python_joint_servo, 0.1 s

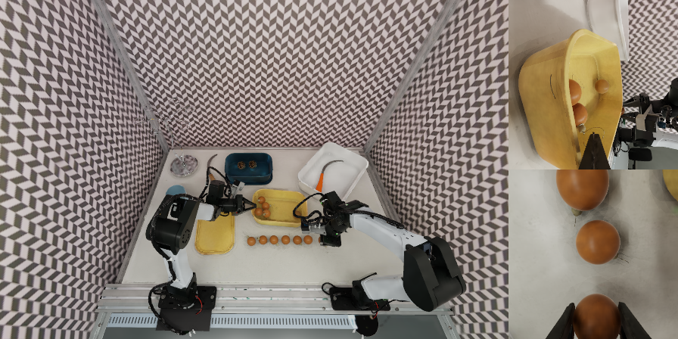R joints 21 79 46 -54 -8 -59, 198 -207 50, -2 14 -99, 98 -17 -4, 36. L joints -13 107 43 24 60 -41, 336 74 76, 16 -93 -31, -17 -34 92, 0. Camera -111 64 882, 63 1 -78, 1 -100 0
right.servo_j([0.364, 1.383, 0.804, -0.942, -0.134, -1.026])
right.gripper.move(0.036)
left.servo_j([-0.235, 1.859, 0.756, 0.422, 1.055, -0.716])
left.gripper.move(0.000)

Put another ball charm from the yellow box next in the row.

right.servo_j([0.380, 1.401, 0.782, -0.867, -0.111, -1.011])
right.gripper.move(0.031)
left.servo_j([-0.234, 1.862, 0.747, 0.388, 1.032, -0.710])
